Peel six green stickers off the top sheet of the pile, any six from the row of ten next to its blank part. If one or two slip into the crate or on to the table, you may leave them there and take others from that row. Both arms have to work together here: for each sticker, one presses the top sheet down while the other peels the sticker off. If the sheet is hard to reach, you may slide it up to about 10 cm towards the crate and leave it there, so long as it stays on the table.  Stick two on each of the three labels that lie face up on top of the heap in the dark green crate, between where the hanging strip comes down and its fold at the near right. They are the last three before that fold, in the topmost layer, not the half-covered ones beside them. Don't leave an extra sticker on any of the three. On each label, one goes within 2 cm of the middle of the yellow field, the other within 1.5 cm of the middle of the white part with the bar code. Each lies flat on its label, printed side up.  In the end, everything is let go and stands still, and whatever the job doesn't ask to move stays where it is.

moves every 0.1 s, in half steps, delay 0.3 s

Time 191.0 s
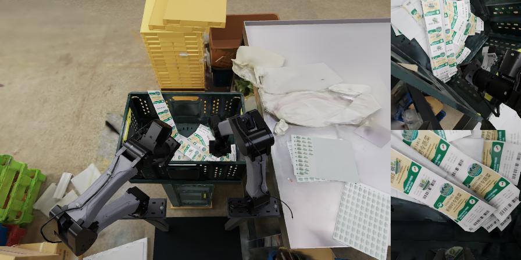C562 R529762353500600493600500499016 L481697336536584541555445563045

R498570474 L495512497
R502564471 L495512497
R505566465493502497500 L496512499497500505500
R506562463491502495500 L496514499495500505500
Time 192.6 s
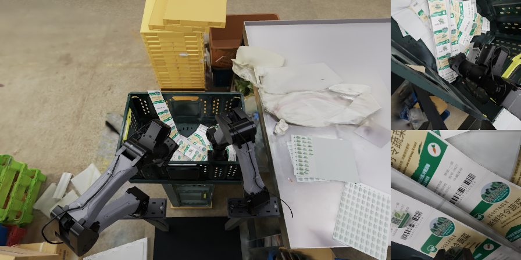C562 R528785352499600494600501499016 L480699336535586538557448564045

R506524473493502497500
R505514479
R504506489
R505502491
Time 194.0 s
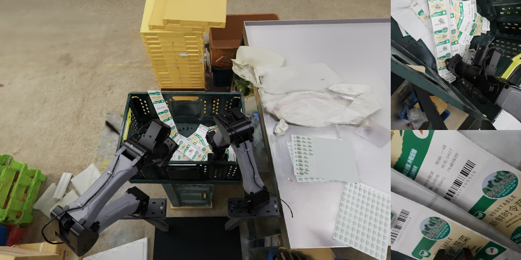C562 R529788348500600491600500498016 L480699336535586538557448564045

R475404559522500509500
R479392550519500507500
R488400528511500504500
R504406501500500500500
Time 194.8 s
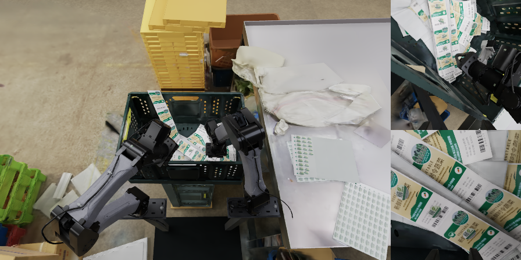C562 R525770357494600503600506498028 L480699336535586538557448564045

R526410484491500493500
R522398499495500495500 L518502499502504498500
R517392507 L536502498502508498500
R516390510 L548502499503508495500
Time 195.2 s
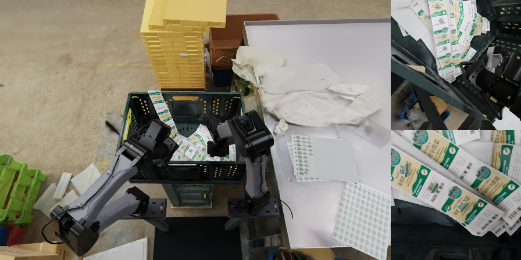C562 R527760353497600497600503498028 L480699336535586538557448564045

R516388510 L569498503507510491500
R517388505499496496500 L582496510510508488500
R519386505497496496500 L593494512512508486500
R517410503 L571492515512502488500
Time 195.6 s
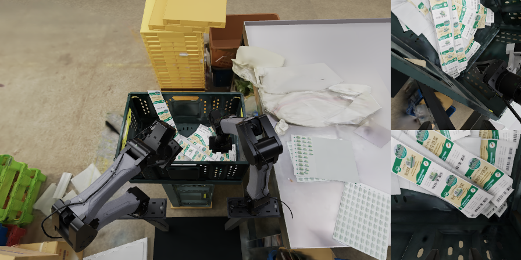C562 R529746354497600495600502496028 L485701333537587533562450561045

R520408501 L573488517512500486500
R522402499 L580488518512502486500
R523386505504496497500 L597492513512506486500
R519398507508498499500 L580484518512502484500
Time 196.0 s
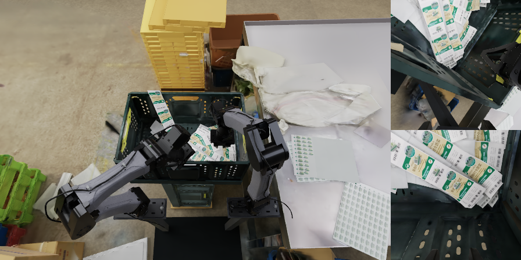C562 R530735355498600494600502496028 L496703332541586531566448555045

R536408500506500497500 L586474519513502482500
R556416493503502495500 L594468522515504479500
R570412495503504495500 L612468515515508479500
R557422499506500497500 L594462518515506477500
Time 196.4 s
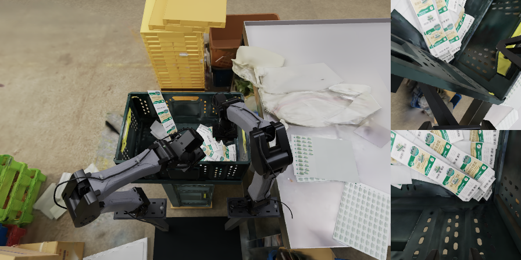C562 R531724356498600494600502496028 L506707331544585528569448551045

R564436496507500495500 L596458520514506476500
R575452490507502495500 L602460519514506476500
R594456490507506495500 L620464514512510476500
R577462488507502495500 L599464513511506478500
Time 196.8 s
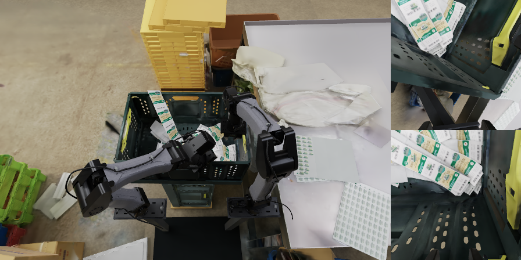C562 R540716356497600493600502491028 L518709330548583527571445544045

R578474480505500493500 L599460513512508476500
R581482475503500493500 L605460510512510476500
R593484476503502493500 L621464508510514476500
R576480482505502493500 L602464507511512478500
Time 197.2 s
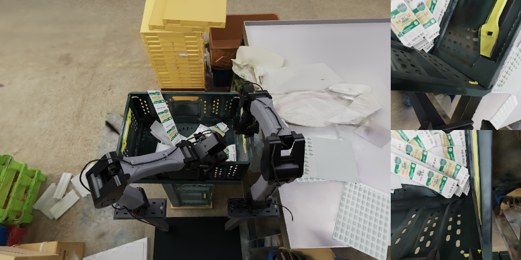C562 R552713356497600497599503484028 L529710330553581525571442539045

R572482483507500493500 L604464504511514478500
R576486484507502493500 L607464500511516478500
R591488484507506493500 L623466497510520476500
R574486493509504493500 L603466496509516478500
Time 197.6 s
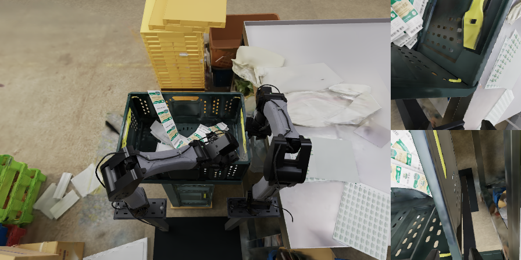C562 R563713355497600496598502478028 L540711331556579524571439535045

R572488497509504493500 L603466496509516478500
R577492498509506493500 L609466495509518478500
R593496500509512491500 L623468495510520476500
R575498503507508491500 L602470492509518478500
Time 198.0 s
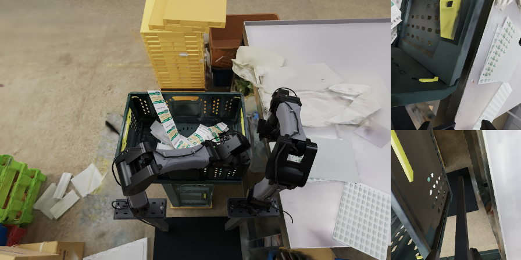C562 R575714352496600497596502471028 L552712330561577521571436529045

R574502507505508491500 L600474493509516478500
R583502512507512491500 L605476496509516478500
R599500513509518491500 L621478496509518476500
R586492517510514488500 L600478493507516479500
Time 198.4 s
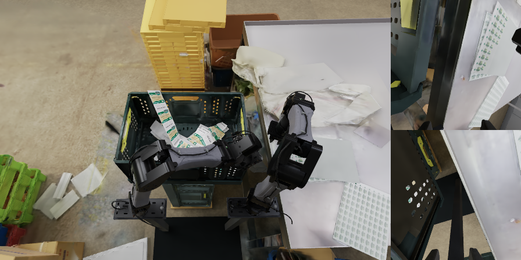C562 R586715350497600498593502463028 L564713330565574518571433522045

R584490519510512488500 L598482493507514479500
R588492519510512488500 L601486497507512479500
R604496518508518489500 L615490498507514477500
R587492515508514489500 L594490494507512481500
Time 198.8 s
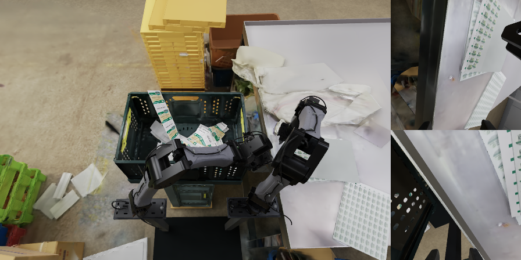C562 R598719350496600498588502452028 L577716330569571514569430517045

R585492515508514489500 L588492495505510481500
R587492515508514487500 L588494496505508479500
R603496514508518487500 L601500501507508479500
R587494511506516489500 L583498497505508481500
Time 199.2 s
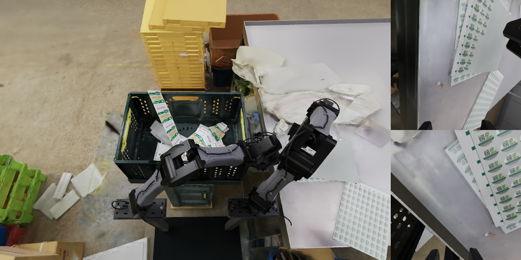C562 R608721350496600499582502443028 L587719331571569512568428514045

R589496511506516489500 L580500496505506481500
R589498511506518489500 L580496496505506481500
R599500511506520487500 L591496498505506479500
R598516507504522489500 L593506498505506479500
